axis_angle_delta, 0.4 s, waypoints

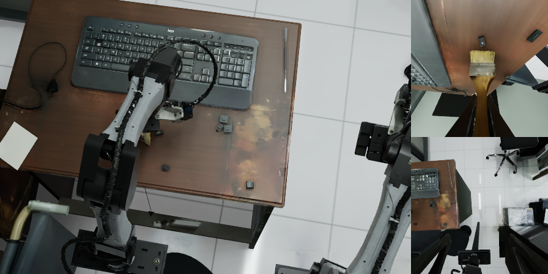R 275 -280 311, 45 -1 -89, -3 -100 -1, 93. L 294 248 101, -10 33 -94, -96 -27 1, 20. Camera -141 7 1467, 30 5 -95, 17 -99 0

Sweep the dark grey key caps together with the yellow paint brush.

right position: 0.0 0.0 0.0
left position: 0.2 0.1 0.2; rotation: 0.73 0.01 -0.69 1.5; gripper: 0.0
